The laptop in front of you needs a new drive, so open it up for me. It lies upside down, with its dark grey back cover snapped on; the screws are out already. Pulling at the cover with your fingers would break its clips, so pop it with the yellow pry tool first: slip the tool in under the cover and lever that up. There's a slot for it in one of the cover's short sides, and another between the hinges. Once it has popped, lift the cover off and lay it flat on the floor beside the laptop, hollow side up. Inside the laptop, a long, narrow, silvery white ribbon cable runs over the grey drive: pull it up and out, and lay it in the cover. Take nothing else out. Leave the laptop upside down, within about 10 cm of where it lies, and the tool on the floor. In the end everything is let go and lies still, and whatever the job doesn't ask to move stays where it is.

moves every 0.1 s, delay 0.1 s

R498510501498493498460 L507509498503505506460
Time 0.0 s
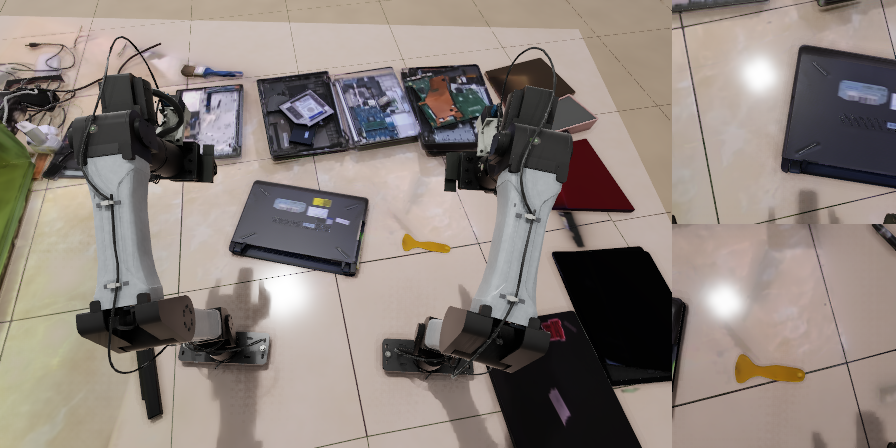C560 R566646356503588548600500494092 L429644359504587549600498497092

R496520501496486496460 L513517496506509512460
R494527502495479495477 L518521492508512516481
R492527503495475494495 L517518489510513519500
R491526503495474494500 L515518490510513520500
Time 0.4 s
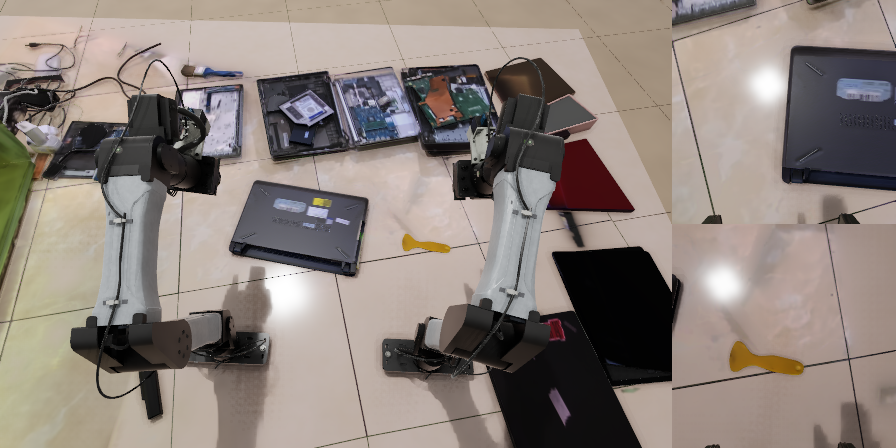C560 R565653355500591543600497505050 L435651359501584554599507487052

R491527504495473494500 L513520491509513521500
R490528504495472494500 L512521492509512522500
R489528504495472494500 L511520492509512522500
R489528504495472494500 L510519492510511523500
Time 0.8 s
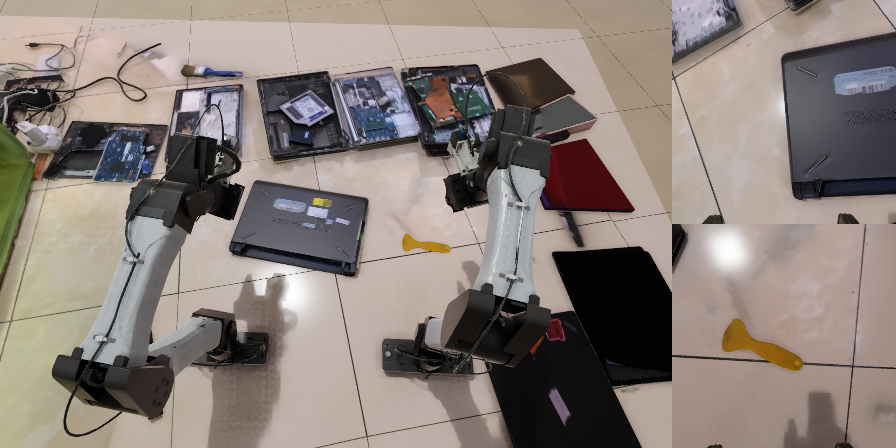C560 R564663356496594534596494528049 L443660356497578563592527472052

R490528504495472494500 L510518493511511523500
R491528504495472494500 L509518494511511522500
R491528503495472494500 L508518495511510522500
R492529503495472494500 L509518495511510522500
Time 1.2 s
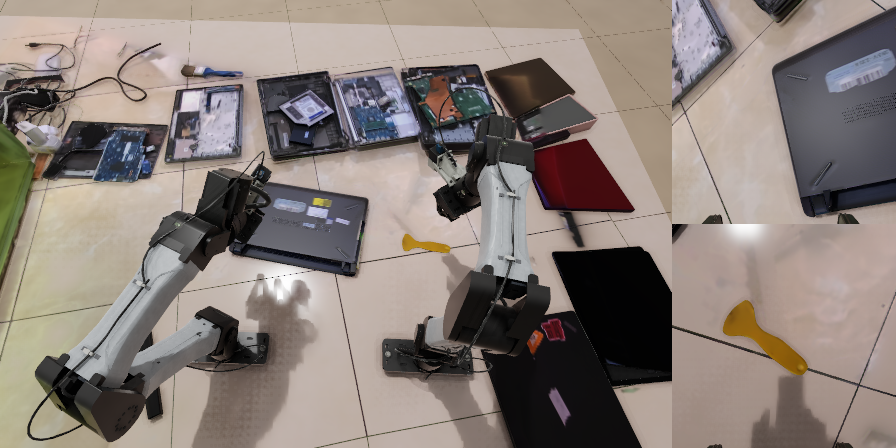C560 R561673356493596526585492552049 L449669353493569572579547462052

R492529503495472494500 L510518495511511523500
R493530503495472493500 L509517495512511522500
R494529502495472493500 L509517495512510522500
R494529502494473493500 L510517495512510522500
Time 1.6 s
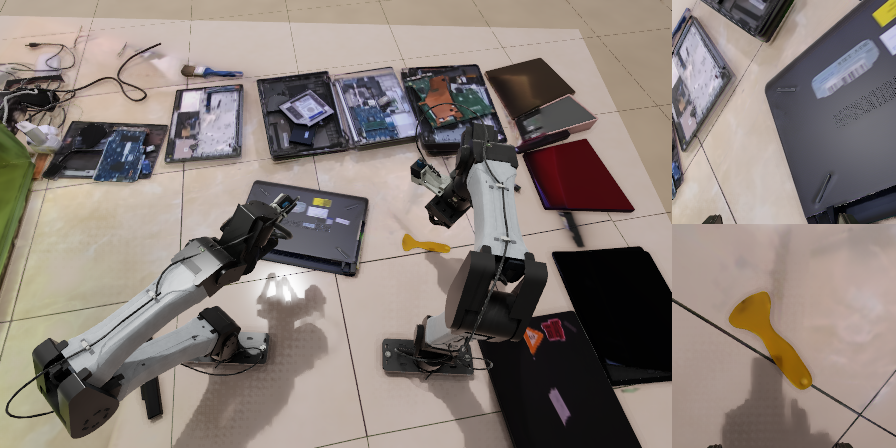C560 R558683357491598517568493573049 L456677351494559581562566457052

R495530502494473493500 L511517495512510523500
R495531502494473493500 L510517495512511523500
R495532501494473493500 L510517495512511523500
R495535502494473493500 L504509497508506517500
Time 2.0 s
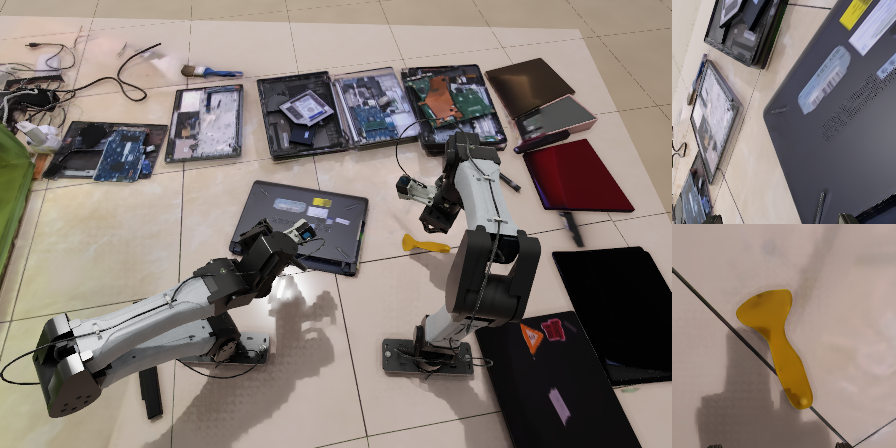C560 R556693358494600507548497588049 L462686349497547588542581458052

R496536501494474493500 L497501499505502512500
R498527500496480494500 L496495501504499506500
R499523499497486496500 L498495500503499503500
R500519501499491497500 L499496500
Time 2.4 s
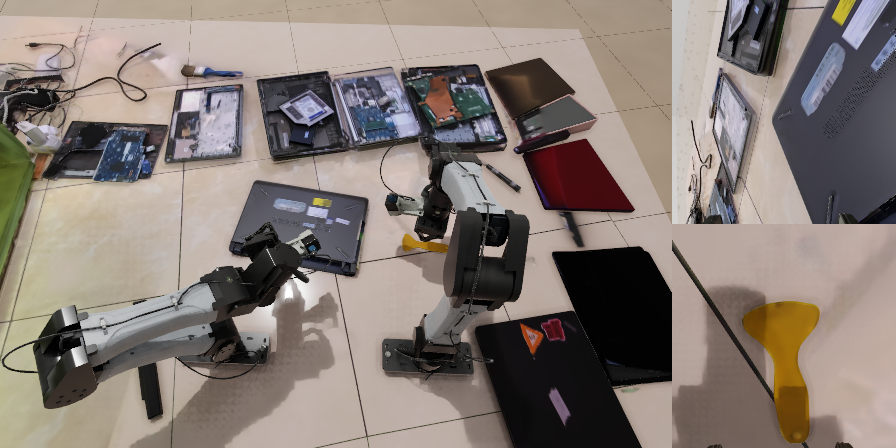C560 R555703358498600501528500596049 L463687348496542590531587461052

R500520500499493498500 L499497500
R499518499498494498500 L499498500
R499515499499495499500
R499513500499495499500
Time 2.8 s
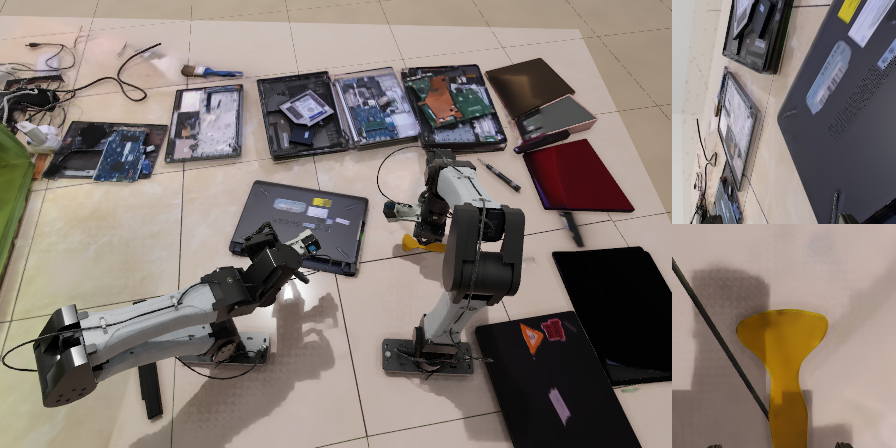C560 R555709358499600500523500597049 L462687348495541591530588462052

R499511500499496499500
R499511500499496499500
R499511500499496499500
R499510500499496499500
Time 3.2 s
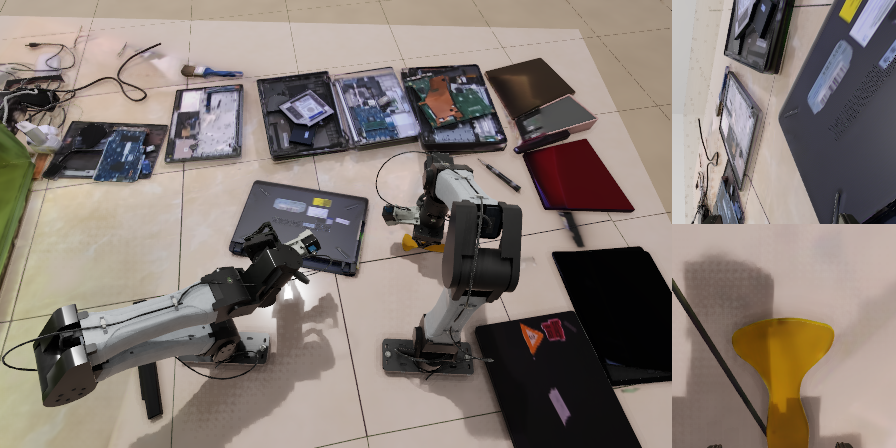C560 R555712358500600499521501598049 L462687348495541591530588463052

R498507500499496499500
R498504500500497499500
R499503500
R499502500
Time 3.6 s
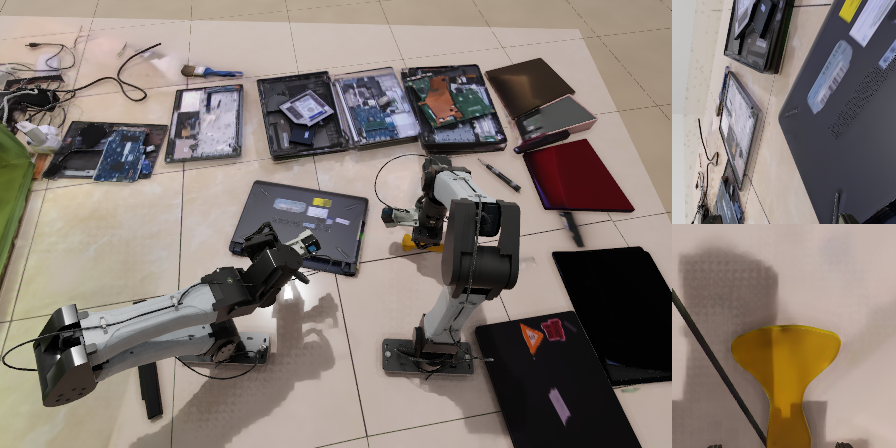C560 R555714358500600499520501598049 L462687348495541591530588463052

hold
hold
hold
hold
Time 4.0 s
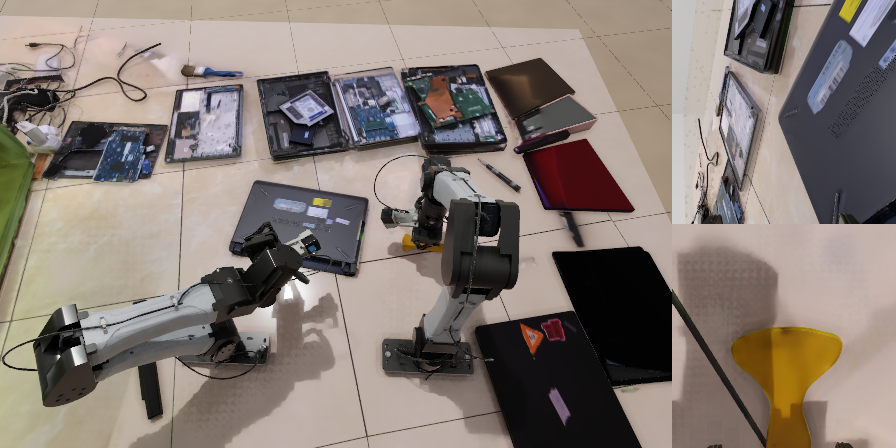C560 R555714358500600499519501598049 L462687348495541591530588463052

hold
hold
R500506500
R500510500499500500500
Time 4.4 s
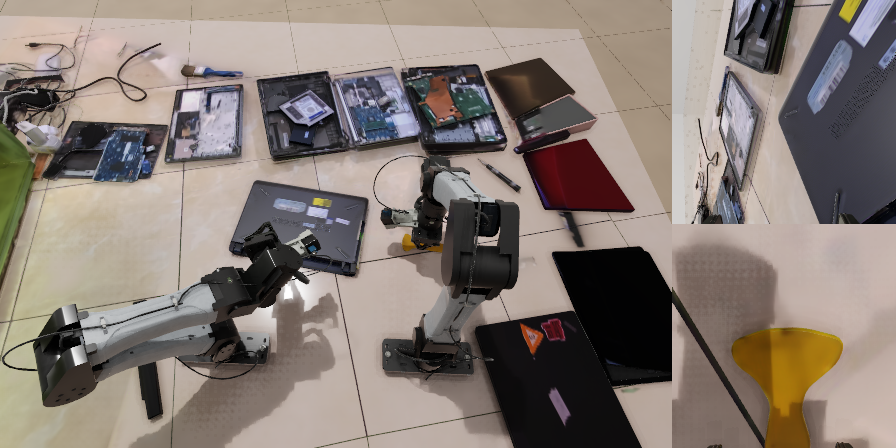C560 R555715358501600499518500598049 L462687348495541591530588463052

R500512499
R500511499
R500510499
R500508499
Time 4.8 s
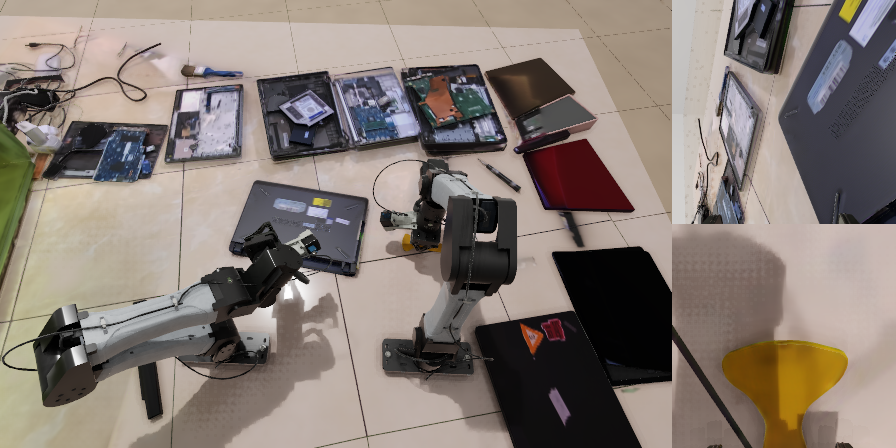C560 R555718358501600499518501598049 L462687348495541591530588463052

R500508499
R500507499
R500506499
R500505499
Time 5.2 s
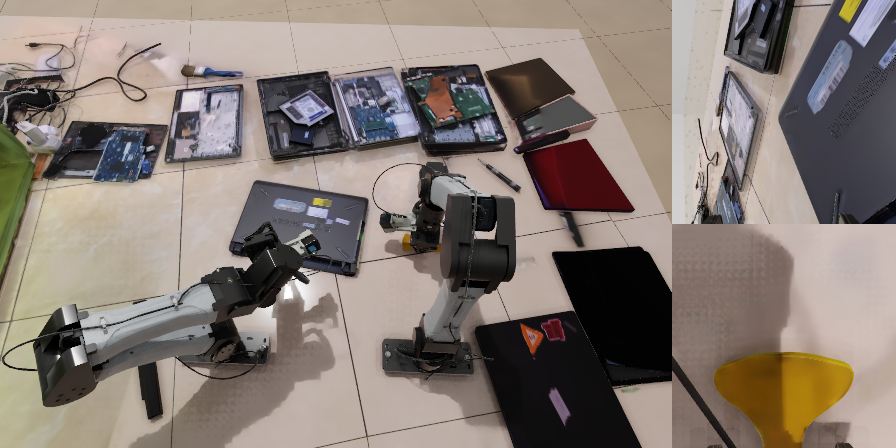C560 R555720358501600499518501598049 L462687348495541591530588463052

R500503499
R500502499
hold
hold
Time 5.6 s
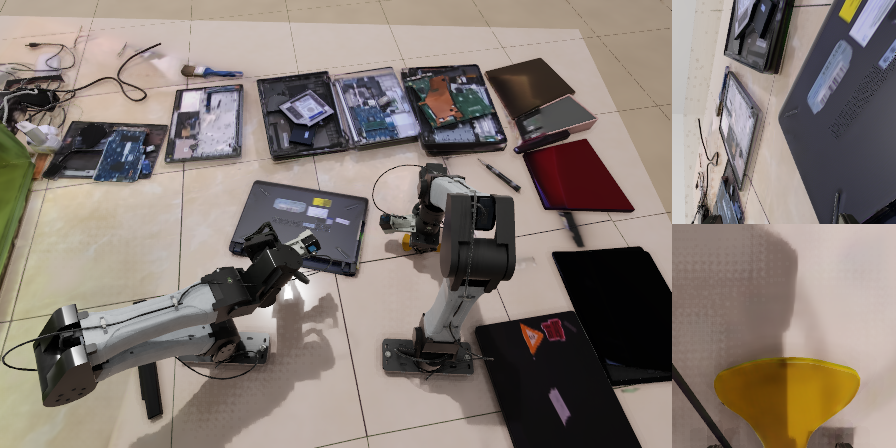C560 R555721358501600498518501598049 L462687348495541591530588463052

hold
R500503500
R500504500
R500503499
R500502499
R500502499
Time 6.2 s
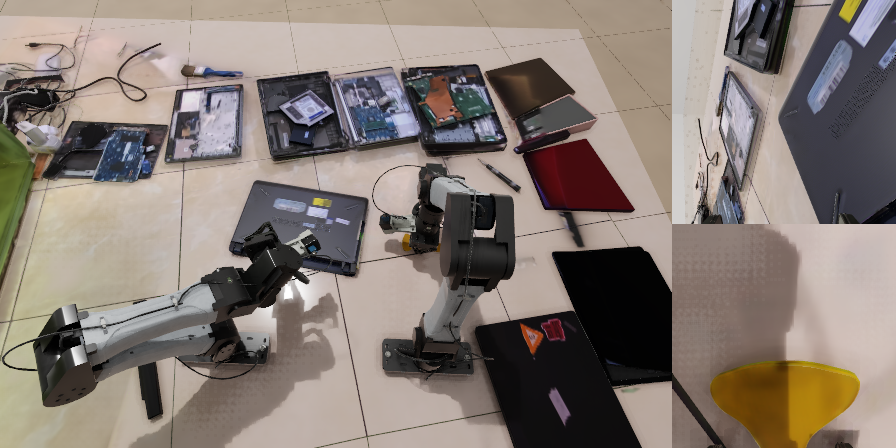C560 R555722358501600499518501598049 L462687348495541591530588463052

R500502499
R500502499
R500502499
R500502499
R500502499
R500502499499500501460
R500502499499500501460
R500502497498500501473
R500502496498500501474
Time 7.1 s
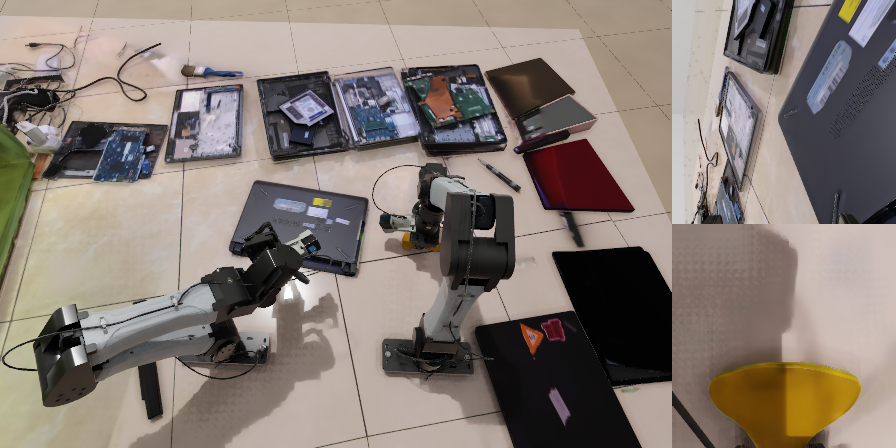C560 R555722359501600500518500598027 L462687348495541591530588463052

R500502497498500501474
R500502496498500501474
R500502496
R500502496
R500502496
R500502496
R500502496
R500502496
R500502496
R500502496
R490489498
R479476500498499501490
R466477506
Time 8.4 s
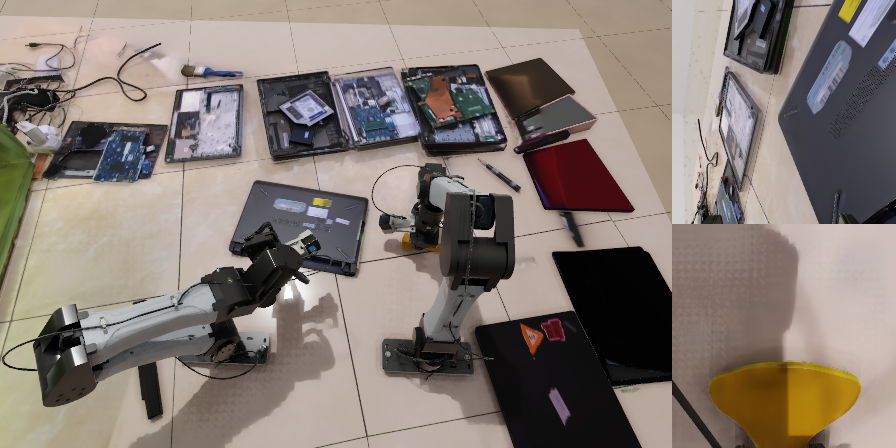C560 R553721357501600496516503599027 L462687348495541591530588463052

R462481519506501501490
R465486519506502501490
R478490513504504501490
R482492511503505501490
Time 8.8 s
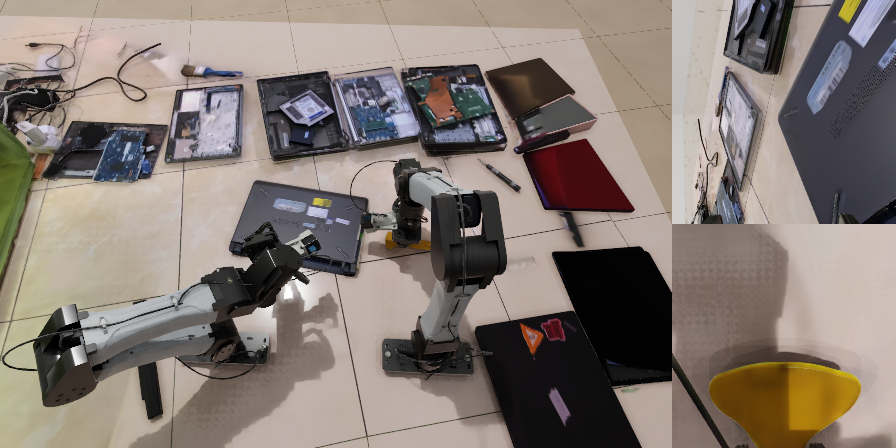C560 R542718359501600497511503599027 L462687348495541591530588463052

R482492509503505501490
R481492509503503501490
R483492509503503501490
R486491510503504501490
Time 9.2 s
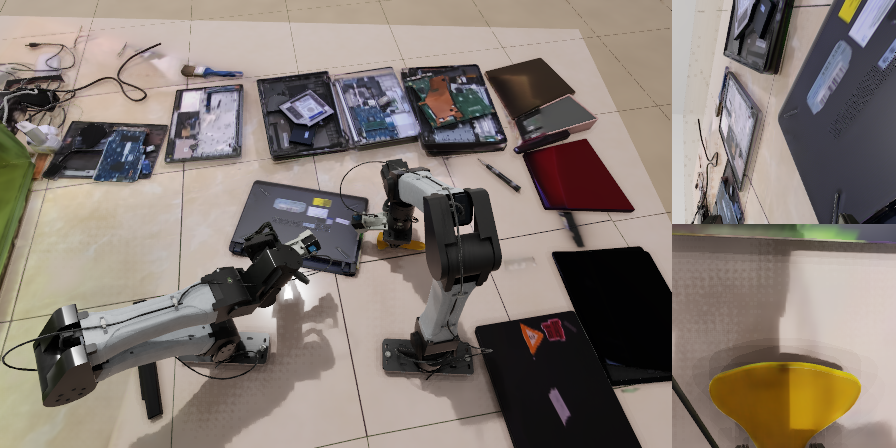C560 R537719358502600496512504599027 L462687348495541591530588463052

R487491510503504502490
R488491510503504502490
R488492509503503502490
R487492509503503502490
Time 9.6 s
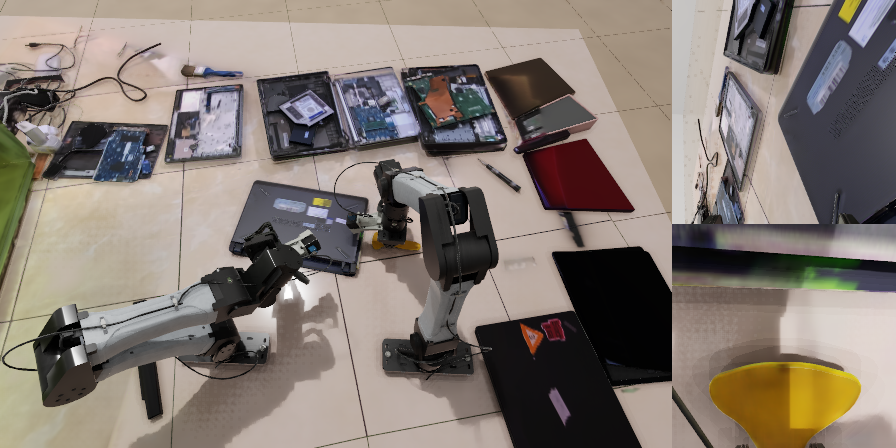C560 R534719358502600496512504599027 L462687348495541591530588463052

R489491509503503502490
R492491510503503502490
R494491511503503502490
R495491511503502502490
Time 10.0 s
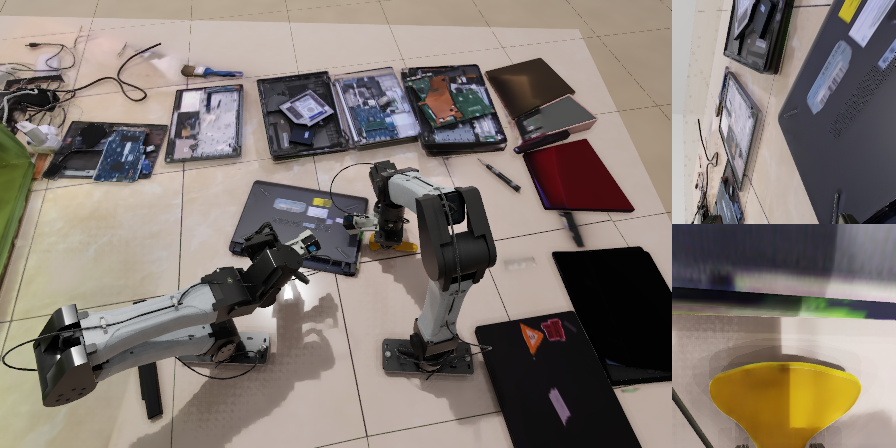C560 R533719358502600496513504599027 L462687348495541591530588463052

R495491510503502502490
R495490510503502502490
R496492508503502501490
R497495504
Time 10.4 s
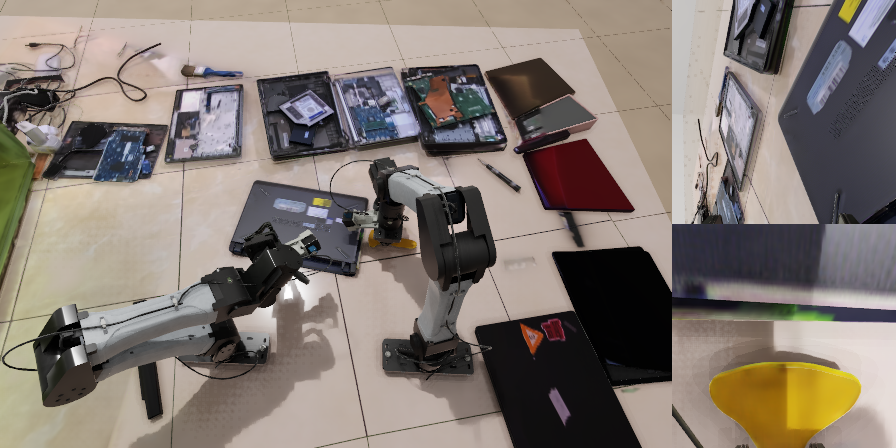C560 R532718360502600498514502599027 L462687348495541591530588463052

R498497501
R499497501
R500498501
hold
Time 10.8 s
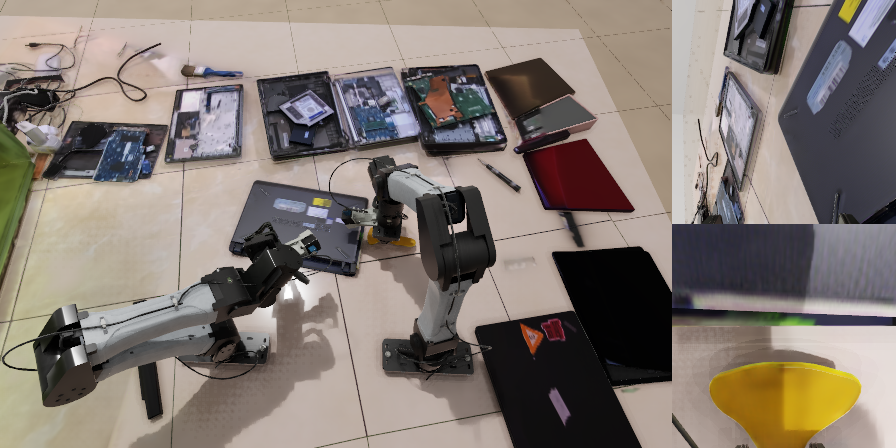C560 R531717361501600499515501599027 L462687348495541591530588463052

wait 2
R497498499
R494498498
R494498498
R493498499
R493498498
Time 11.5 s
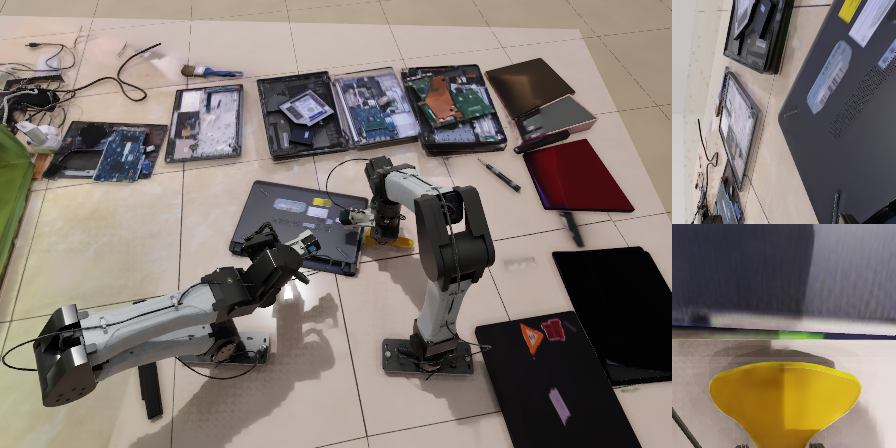C560 R530717360501600499514501599027 L462687348495541591530588463052

R494498499
R494498498
R493498498
R494498498
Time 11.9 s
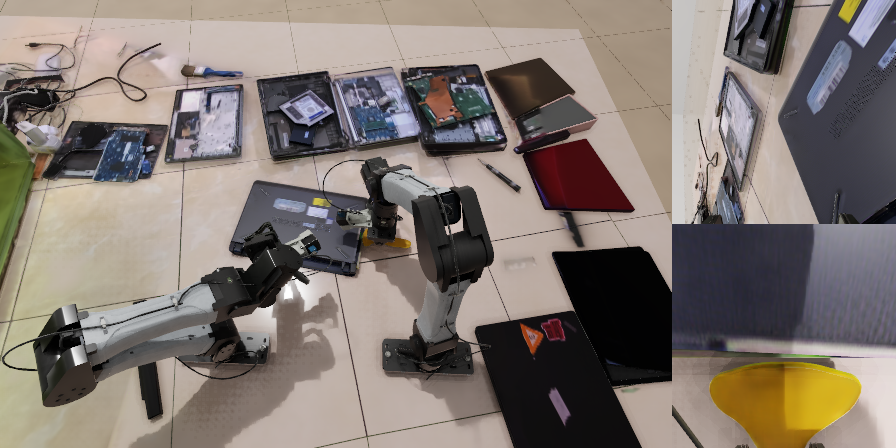C560 R528717359502600499514501599027 L462687348495541591530588463052

R494498498
R493498498
R494498498
R496497499
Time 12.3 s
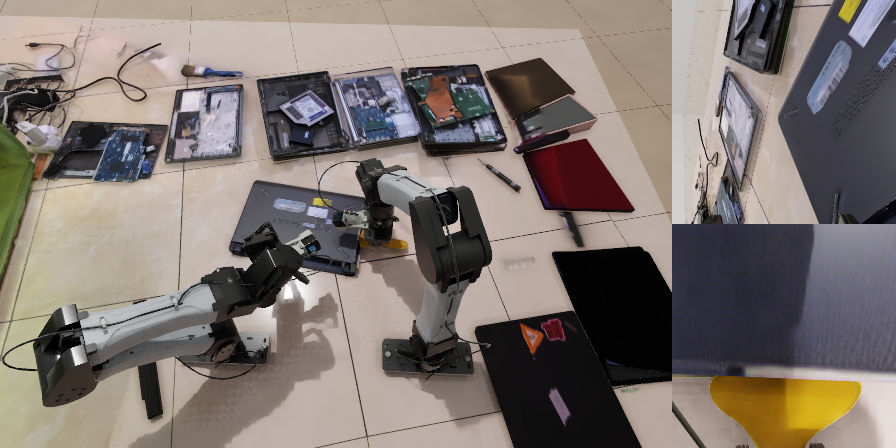C560 R526717359502600499514501599027 L462687348495541591530588463052

R499496500
R499496501
R499496502
R499496502
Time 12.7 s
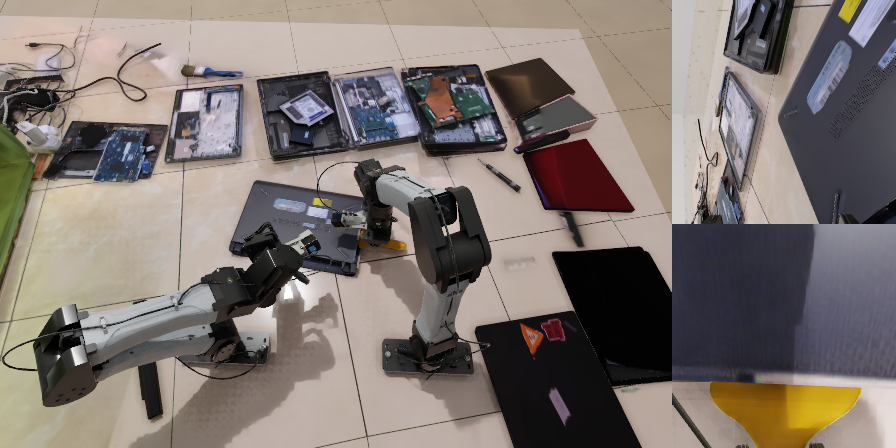C560 R525717358502600498514501599027 L462687348495541591530588463052

R499497501
R499497501
R499497501
R499497501
R499498501
hold
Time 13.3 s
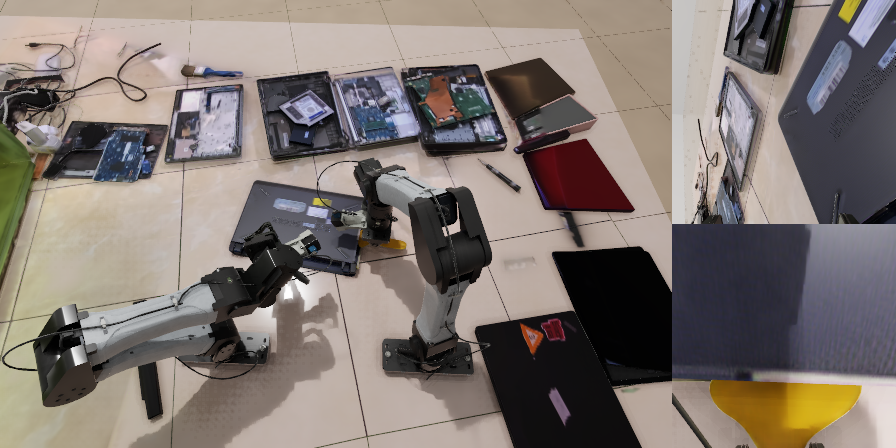C560 R525717359502600499515501599027 L462687348495541591530588463052

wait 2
R497500499
R494500498
R492500496
R491500496
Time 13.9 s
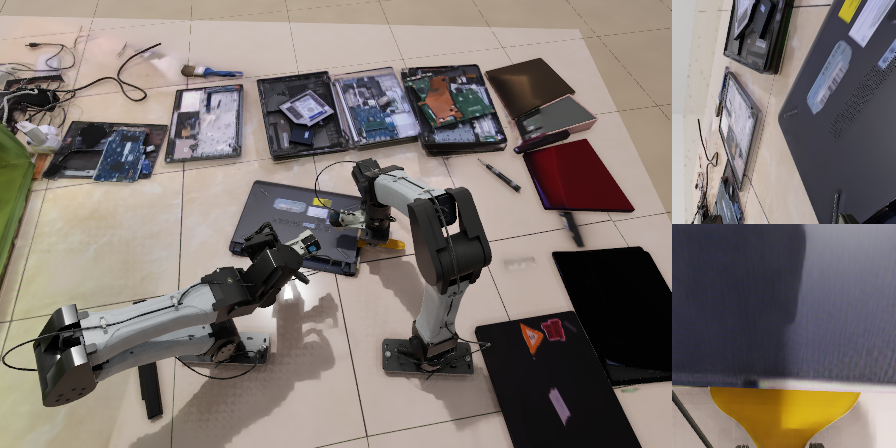C560 R524716358501600499514501599027 L462687348495541591530588463052

R492500496
R493500497
R496500498500501501490
R498499499500501502490
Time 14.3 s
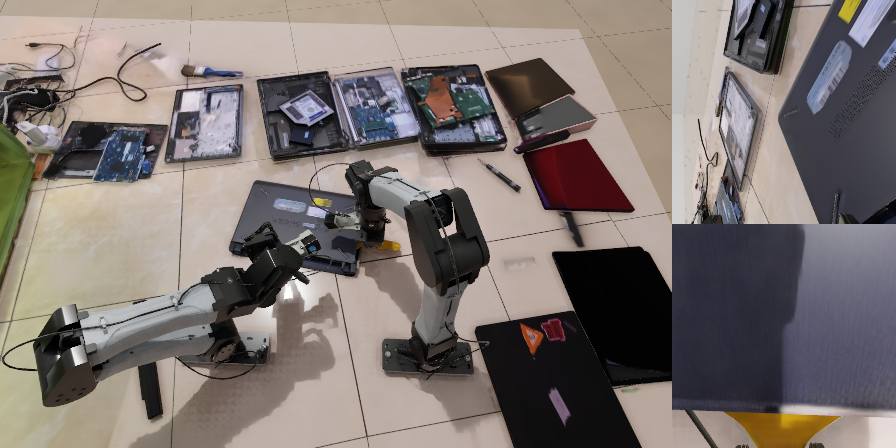C560 R521716357501600499514500599027 L462687348495541591530588463052

R499498499500501503490
R500497499500501504490
R500495499497501504490
R500493498494500504490
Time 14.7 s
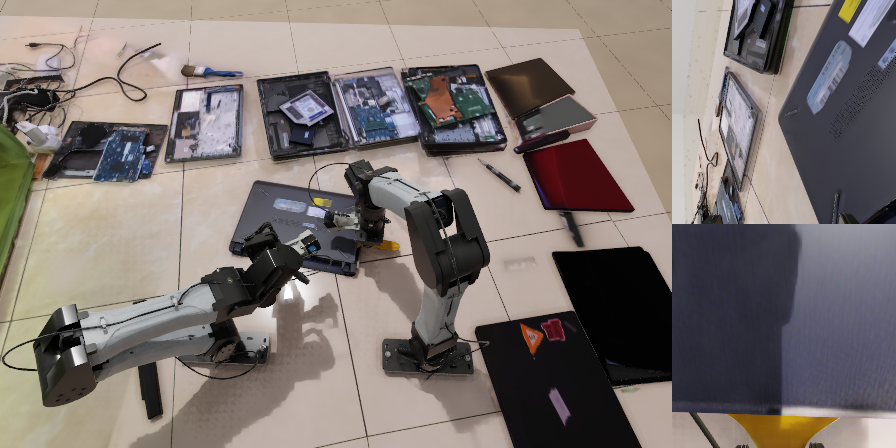C560 R520716357500600499514500599027 L462687348495541591530588463052

R499490501490500505490
R498490504487500505490
R498492506485499505490 L507508499502505506500
R498498506483499504490 L514517497505509512500
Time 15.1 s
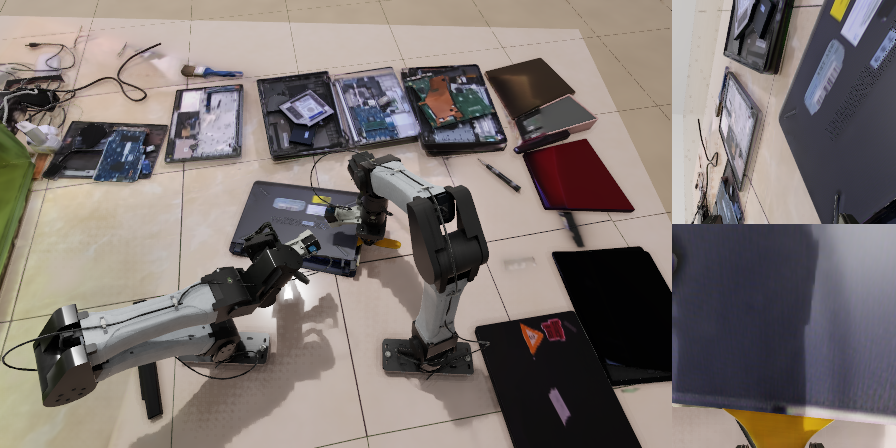C560 R520711356498599489516511598027 L463687348496540592531588463052

R499501505489499504490 L509517496504508514500
R499503504490499504490 L504519495504506518500
R500503500488499503490 L505514497505506515500
R500504501488498502490 L506515496505506515500
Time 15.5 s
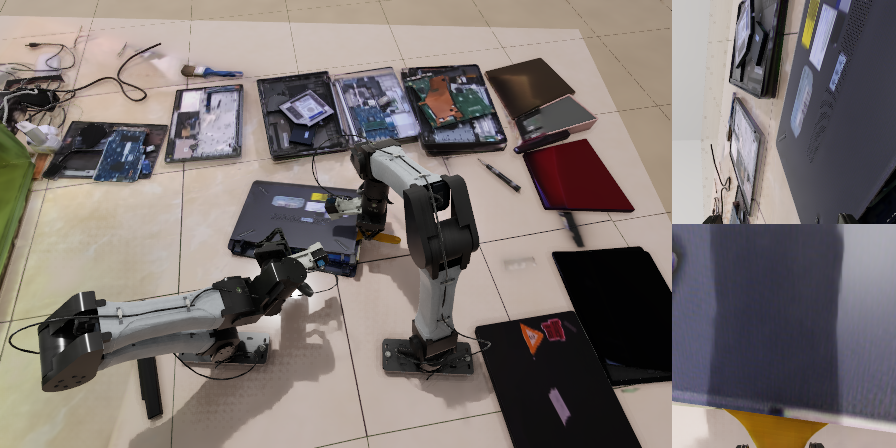C560 R520708358495597478515523596027 L469692347503534594520592466052

R501507501491498502490 L500513497503504514500
R501507500492498502490 L499510498503503513500
R502507500493499502490 L500508498503502510500
R502508500493499502490 L502508498503502510500
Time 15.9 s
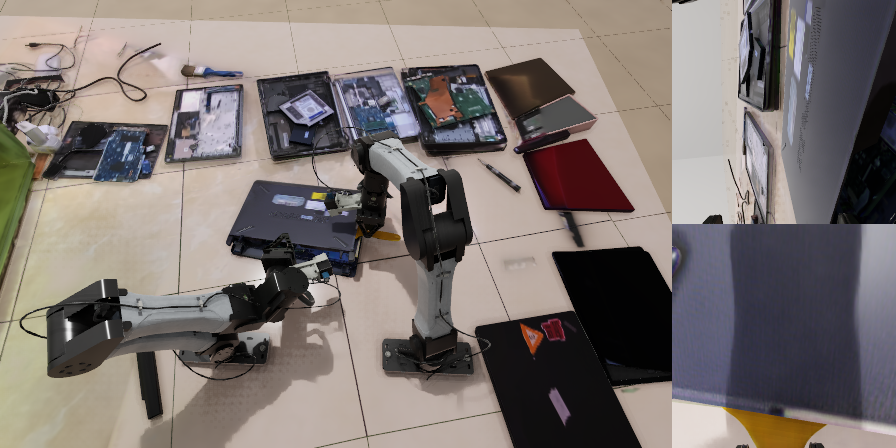C560 R520706358494596471514529595027 L471695346506530595508595469052

R502508499493499502490 L501509498503502510500
R502508499493499502490 L500509498503502509500
R502508499493500502490 L500508498503502509500
R503508499493500502490 L500508498502502509500
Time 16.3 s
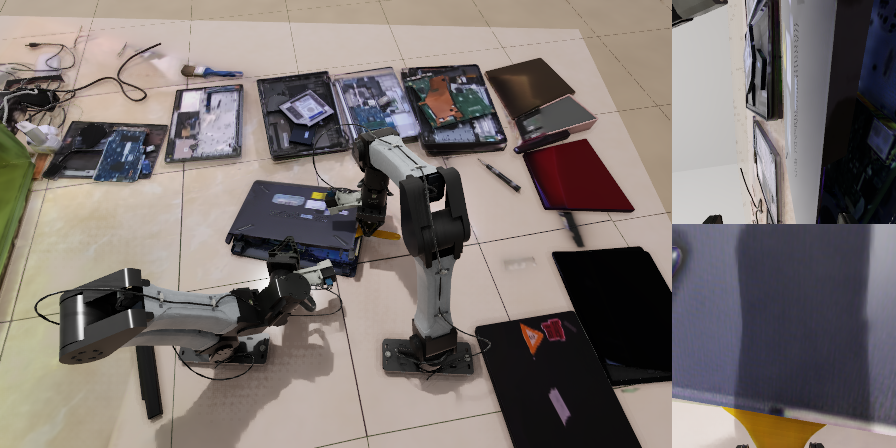C560 R519706359494595468514532594027 L473698345508527596501596473052

R503509499494500502490 L498506499501501508500
R503509499494499501490 L496504499501500506500
R503510499495499501490 L497502500501499503500
R503510499495499501490 L497501500
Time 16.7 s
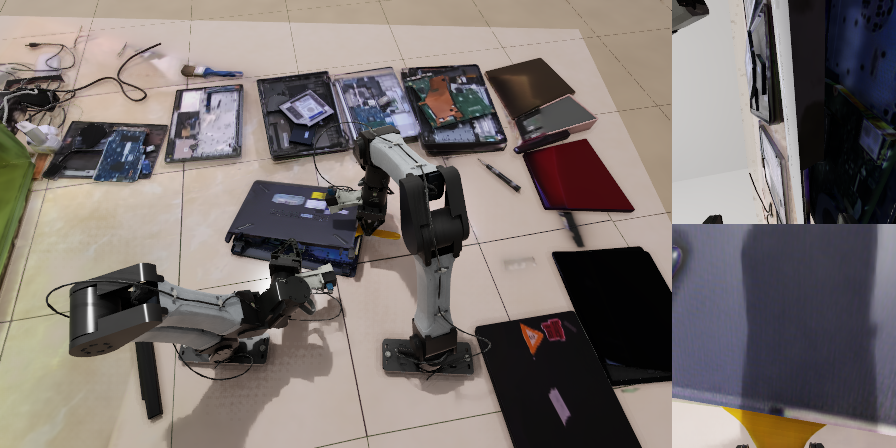C560 R519705359492594466514534593027 L473699345509526596495596474052

R503509499496500500490 L497501500
R501506499 L497500500
R500502499 L497501500
L498501500
